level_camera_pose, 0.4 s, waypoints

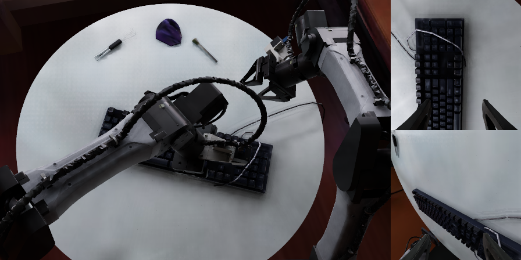R 177 745 410, -62 78 3, 77 61 -17, 65. L 61 723 226, 39 92 -2, -22 7 -97, 64. Camera 868, 5 93 37, 100 -5 0
R544686353438578503577561483065 L515681306539592498478507403064

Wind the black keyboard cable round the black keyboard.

R544686353438578502577561483065 L515681306539592498478507403065
